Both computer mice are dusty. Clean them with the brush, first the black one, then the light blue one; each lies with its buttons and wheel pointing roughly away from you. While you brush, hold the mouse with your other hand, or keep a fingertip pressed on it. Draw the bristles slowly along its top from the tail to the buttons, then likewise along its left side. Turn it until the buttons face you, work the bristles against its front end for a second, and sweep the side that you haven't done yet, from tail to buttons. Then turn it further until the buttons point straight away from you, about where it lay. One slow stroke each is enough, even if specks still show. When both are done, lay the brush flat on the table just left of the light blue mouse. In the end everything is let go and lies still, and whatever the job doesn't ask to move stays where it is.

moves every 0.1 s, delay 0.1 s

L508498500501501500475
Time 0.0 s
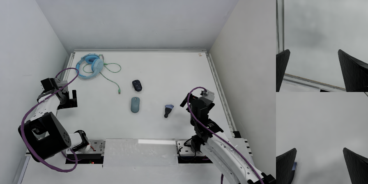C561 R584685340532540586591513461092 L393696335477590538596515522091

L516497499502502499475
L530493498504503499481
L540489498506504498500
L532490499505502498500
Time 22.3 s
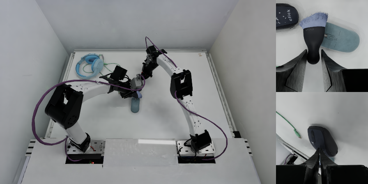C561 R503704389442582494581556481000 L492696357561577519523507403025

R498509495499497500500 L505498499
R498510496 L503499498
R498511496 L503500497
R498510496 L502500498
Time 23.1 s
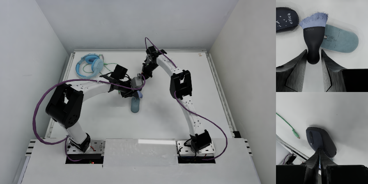C561 R503704388442581493581556482000 L493695357562576518520506402025

R498510496
R499510496
R499510497
R500510497
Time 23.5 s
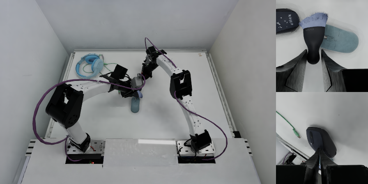C561 R502704388441580492580557483000 L493695357562576518520506402025

R502509498499500497500
R502509498499500497500
R502509498499500497500
R502508498499500497500
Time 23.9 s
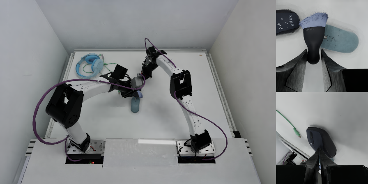C561 R502704388440580491580558483000 L493695357562576518520506402025

R505523494498500493500 L498502506
R508537490496499489500 L496504511
R509537490496499489500 L496504511
R510536491496499488500 L494504513500501500490
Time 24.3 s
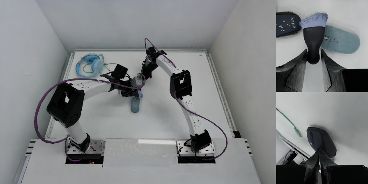C561 R502704388439579491579559483000 L493695358562576518520506402025

R510536491497499488500 L493504514
R510536491497499488500 L493503516500502499490
R510536491497499488500 L492504517
R510536491497499488500 L492503515499503499490
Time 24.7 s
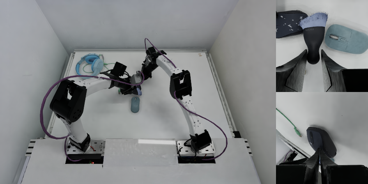C561 R502705388439579491579559483000 L492697363562576518520506402025

R510536491497499488500 L493501513499503500490
R510536491497499488500 L492501514
R510536491497499488500 L489502514500502502490
R510536491497499488500 L487502512
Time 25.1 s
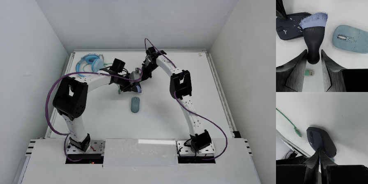C561 R502705388439579491579559483000 L491696368564575516517506402025

R510536491497499488500 L486502511498501502490
R510536491497499488500 L486502510498501502490
R510536491497499488500 L486503509497501503490
R510536491497499488500 L487503508497501503490
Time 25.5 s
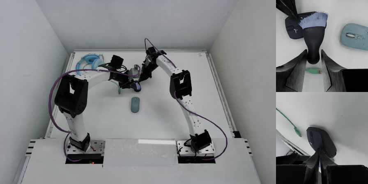C561 R502705388439579491579559483000 L489695373565574515516506402025

R510536491497499488500 L488503508497502502490
R510536491497499488500 L488504507497502502490
R510536491497499488500 L488504507497502502490
R510536491497499488500 L489505507497502502490
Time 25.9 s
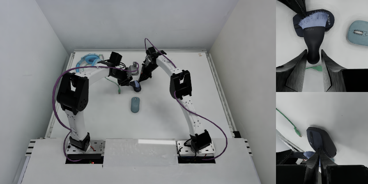C561 R502705388439579491579559483000 L487694377565575514515506401025

R510536491497499488500 L489505506496502502490
R510536491497499488500 L489506506496502500490
R510536491497499488500 L489506506496502499490
R510536491497499488500 L489507505497502498490
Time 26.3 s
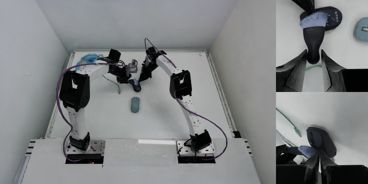C561 R502705388439579491579559483000 L485694382565575513513505401025

R510536491497499488500 L490507505497502498490
R510536491497499488500 L491508505497502498490
R510536491497499488500 L491508506497503497490
R510536491497499488500 L491509506497503497490
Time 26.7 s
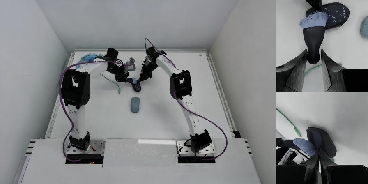C561 R502705388439579491579559483000 L483696385566574512513505401025

R510536491497499488500 L491509505497503497490
R510536491497499488500 L492510505497503497490
R510536491497499488500 L493511505497503497490
R510536491497499488500 L493512505496503496490
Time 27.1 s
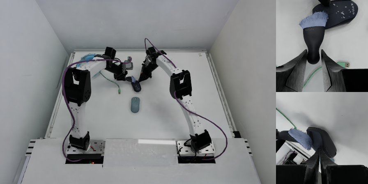C561 R502705388439579491579559483000 L481697389569572511511504401025

R510536491497499488500 L492512504496502496490
R510536491497499488500 L493510504496502496490
R510536491497499488500 L493508503496503496490
R510536491497499488500 L494504504496503496490
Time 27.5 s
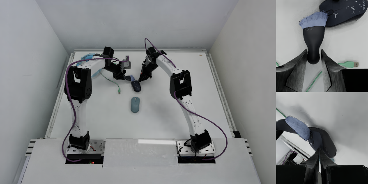C561 R502705388439579491579559483000 L479700393571570509510503401025

R510536491497499488500 L495501503497503496490
R510536491497499488500 L495499500497502496490
R510536491497499488500 L496498499497502496490
R510536491497499488500 L497497499496502496490
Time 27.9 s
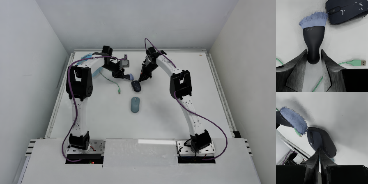C561 R502705388439579491579559483000 L477701396572568508508503400025

R510536491497499488500 L497496500496502497490
R510536491497499488500 L497497498496502497490
R510536491497499488500 L497499495496501498490
R510536491497499488500 L498500492496501498490
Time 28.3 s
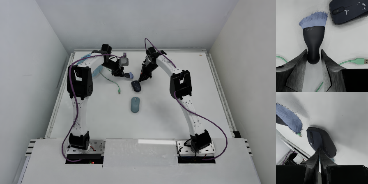C561 R502705388439579491579559483000 L477700399574567508507503400025

R510536491497499488500 L499501492496501498490
R510536491497499488500 L499501493497501498490
R510536491497499488500 L499501494497501498490
R510536491497499488500 L499501495497500498490
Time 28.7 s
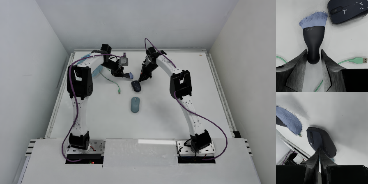C561 R502705388439579491579559483000 L476699398574567506506502400025

R510536491497499488500 L499502496
R510536491497499488500 L499502497
R510536491497499488500 L500501498
R510536491497499488500 L500502498
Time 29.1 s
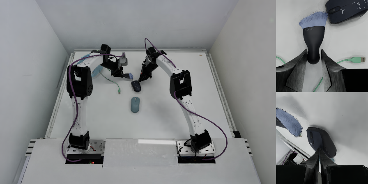C561 R502705388439579491579559483000 L476699397575566505506500400025

R510536491497499488500 L500502498
R510536491497499488500 L500502499
R510536491497499488500 L500502499
R510536491497499488500 L500502499
R510536491497499488500 L500502499
R510536491497499488500 L500502499
R510536491497499488500 L500502499
R510536491497499488500 L500502499
R510536491497499488500
R510536491497499488500
R510536491497499488500
R510536491497499488500
R510536491497499488500
R510536491497499488500
R510536491497499488500
R510536491497499488500
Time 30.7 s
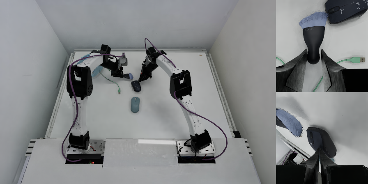C561 R502705388439579491579559483000 L476700397575566505506500400025

R510536491497499488500
R510536491497499488500
R510536491497499488500 L494495498
R510536491497499488500 L488490496
R510536491497499488500 L478480491
R510536491497499488500 L469470487
R510536491497499488500 L475464475503496500490
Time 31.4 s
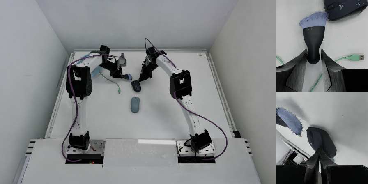C561 R502705388439579491579559483000 L473701396575566504507497400025

R510536491497499488500 L487457465506492499490
R510536491497499488500 L499457465509491499490
R510536491497499488500 L509459473512488499490
R510536491497499488500 L515467480514486499490
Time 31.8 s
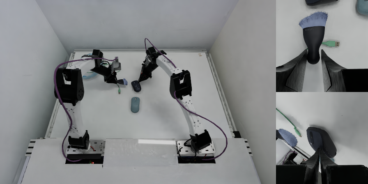C561 R502705388439579491579559483000 L467695381575566506514494401025

R510536491497499488500 L516478477511484500490
R510536491497499488500 L516479476511483500490
R510536491497499488500 L515475481513481500490
R510536491497499488500 L514474483513480500490
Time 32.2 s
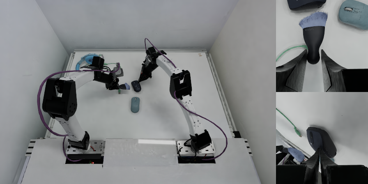C561 R502705388439579491579559483000 L472692367573566517525497403025

R510536491497499488500 L514474482513479500490
R510536491497499488500 L515476482513479500490
R510536491497499488500 L513479484512479499490
R510536491497499488500 L518487490510482499490
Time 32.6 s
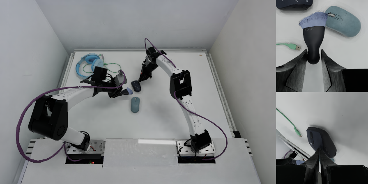C561 R502705388439579491579559483000 L477689355569566530538503407025

R510536491497499488500 L521493498510485499490
R510536491497499488500 L519495506509488499490
R510536491497499488500 L515499510507490499490
R510536491497499488500 L512499516506491499490
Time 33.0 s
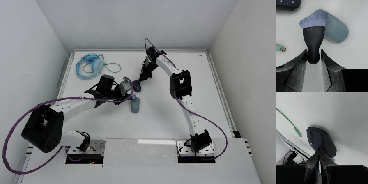C561 R502705388439579491579559483000 L483691347566566536545505411025

R510536491497499488500 L510497518506493499490
R510536491497499488500 L506501518504495500490
R510536491497499488500 L503499520503496500490
R510536491497499488500 L502497522503496500490
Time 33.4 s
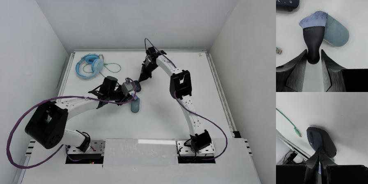C561 R502705388439579491579559483000 L485695348564568537547503412025

R510536491497499488500 L503492522504496500490
R510536491497499488500 L504487524505497499490
R510536491497499488500 L503488524505497499490
R510536491497499488500 L502490524504497500490
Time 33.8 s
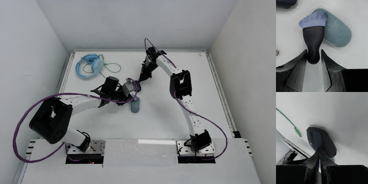C561 R502705388439579491579559483000 L485698348563570535548502412025

R510536491497499488500 L502491523503498500490
R510536491497499488500 L502491521503498500490
R510536491497499488500 L502489518503499500490
R510536491497499488500 L501488515504499500490
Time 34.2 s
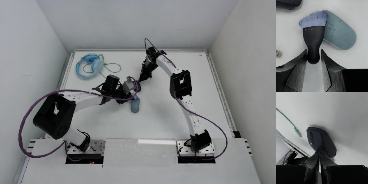C561 R502705388439579491579559483000 L485699351562571535549500413025

R510536491497499488500 L502487514504499500490
R510536491497499488500 L502487514504499499490
R510536491497499488500 L502487514504499499490
R510536491497499488500 L502488514505499499490
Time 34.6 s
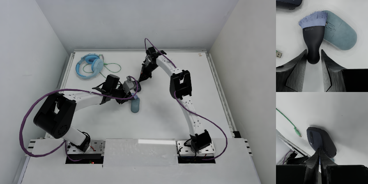C561 R502705388439579491579559483000 L485699352561571534549500413025

R510536491497499488500 L502488513505499499490
R510536491497499488500 L502489511505499499490
R510536491497499488500 L501492508504500500490
R510536491497499488500 L500495506503500500490
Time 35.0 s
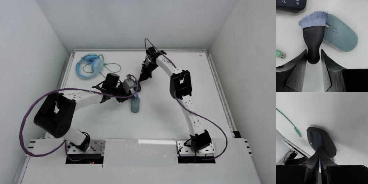C561 R502705388439579491579559483000 L486698354562570536549501413025

R510536491497499488500 L500497504
R510536491497499488500 L499498502
R510536491497499488500 L500498502
R510536491497499488500 L500498502
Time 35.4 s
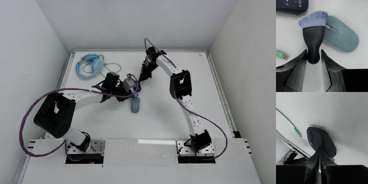C561 R502705388439579491579559483000 L486697355562570536549502413025

R510536491497499488500 L500498501
R510536491497499488500 L500498501
R510536491497499488500 L500498501
R510536491497499488500
